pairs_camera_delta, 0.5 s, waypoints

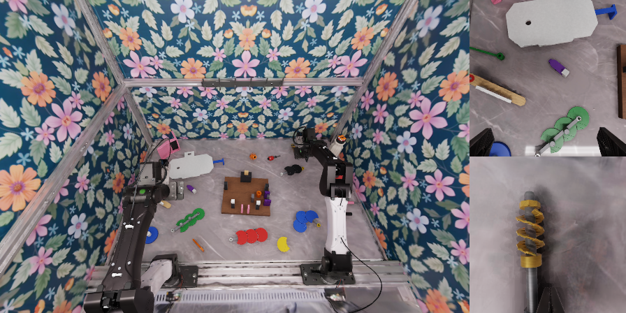R 385 -12 1138, 4 16 99, 99 -13 -2, 0. L -259 131 764, -1 8 100, 100 -1 1, 94. Camera 883, 0 -64 -77

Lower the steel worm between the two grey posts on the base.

R: position x=-10 y=+5 z=-4 rotation rx=-1.3 ry=-1.4 rz=+0.0 grip=+1 | L: position x=+0 y=+0 z=+0 rotation rx=+0.0 ry=+0.0 rz=+0.1 grip=+1
